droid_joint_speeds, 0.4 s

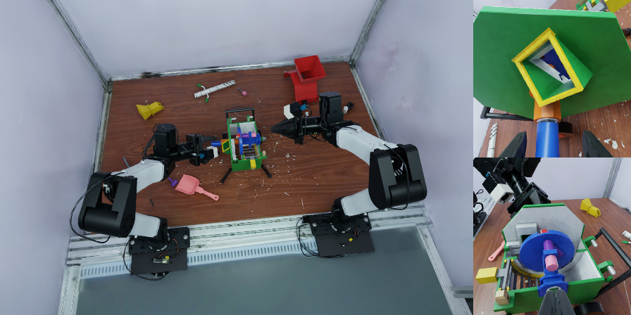R joints 7 80 41 0 -70 -38, 283 -110 185, 14 97 -22, 99 -15 1, 0. L joints -16 80 29 17 49 73, 278 96 120, 33 -87 -36, -74 0 -67, 45. Camera -199 45 936, 46 -2 -89, -9 -100 -2

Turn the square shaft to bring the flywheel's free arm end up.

[0.00, 0.00, 0.00, 0.00, 0.00, 0.00, 1.00, -0.02, 0.02, 0.01, 0.00, -0.02, 0.00, 1.00]
